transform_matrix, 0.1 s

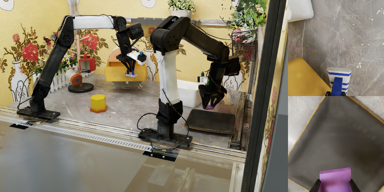R 211 -430 93, 19 15 -97, 61 -80 -1, 35. L 332 -18 185, 23 -14 -96, -90 35 -26, 11. Camera -887 -568 528, 87 34 -34, 37 -93 0
right matrix: 0.774 0.605 0.186 0.211 0.587 -0.796 0.150 -0.430 0.239 -0.007 -0.971 0.093; gripper: 0.035
left matrix: -0.372 -0.899 0.232 0.332 -0.927 0.349 -0.135 -0.018 0.041 -0.265 -0.963 0.185; gripper: 0.011

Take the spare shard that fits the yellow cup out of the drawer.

right matrix: 0.774 0.606 0.185 0.211 0.587 -0.796 0.151 -0.430 0.239 -0.008 -0.971 0.093; gripper: 0.028
left matrix: -0.425 -0.878 0.218 0.316 -0.904 0.399 -0.154 -0.037 0.048 -0.263 -0.964 0.159; gripper: 0.000
